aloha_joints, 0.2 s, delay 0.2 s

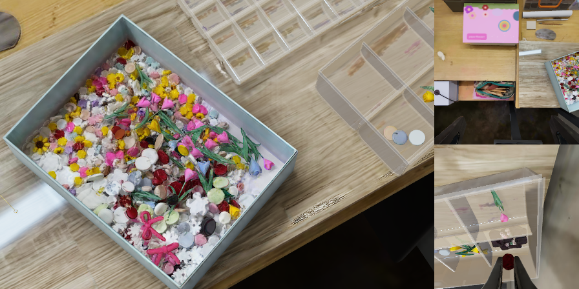R joints -20 103 67 -64 5 -19, 252 -335 52, -19 -3 -98, -1 -100 3, 14. L joints 14 77 98 -84 6 11, 273 278 312, 46 2 -89, 2 -100 -1, 95. Camera 58 74 844, 27 -15 -95, -50 -87 0
[0.243, 1.344, 1.709, -1.470, 0.101, 0.196, 1.00, -0.343, 1.794, 1.175, -1.122, 0.090, -0.330, 0.15]

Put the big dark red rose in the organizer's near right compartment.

[0.243, 1.344, 1.709, -1.470, 0.101, 0.196, 1.00, -0.346, 1.841, 1.160, -1.131, 0.081, -0.344, 0.31]
